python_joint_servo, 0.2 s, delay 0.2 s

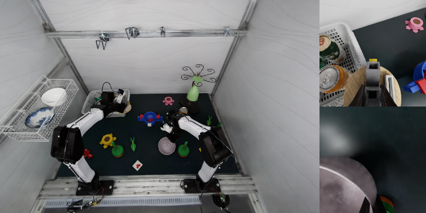R joints 26 97 65 -55 -9 -19, 260 -150 64, -3 15 -99, 72 -69 -12, 5. L joints -11 101 76 -16 10 9, 484 187 177, 70 -31 -64, -41 -91 -1, 20. Camera -135 -60 882, 65 -1 -76, -2 -100 0
right.servo_j([0.447, 1.690, 1.134, -0.969, -0.151, -0.340])
right.gripper.move(0.005)
left.servo_j([-0.198, 1.758, 1.331, -0.283, 0.179, 0.165])
left.gripper.move(0.020)

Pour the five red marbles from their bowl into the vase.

right.servo_j([0.442, 1.700, 1.124, -1.054, -0.185, -0.353])
right.gripper.move(0.000)
left.gripper.move(0.000)
